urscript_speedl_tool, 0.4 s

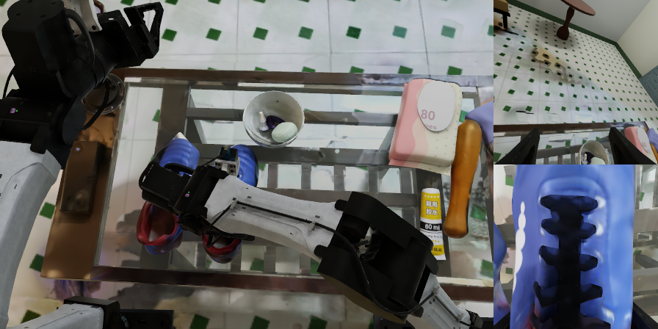R -81 835 205, 5 99 17, 99 -2 -17, 82. L -186 540 431, 35 37 86, 89 -41 -19, 73. Camera 869, -5 94 35, 100 5 0

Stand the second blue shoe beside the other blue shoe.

speedl(in_tool([0.001, 0.006, -0.008, -0.01, -0.01, 0.01]), a=5) # right
rq_move(0) # right
speedl(in_tool([0.000, 0.000, 0.000, 0.00, 0.00, 0.00]), a=5) # left
rq_move(54) # left
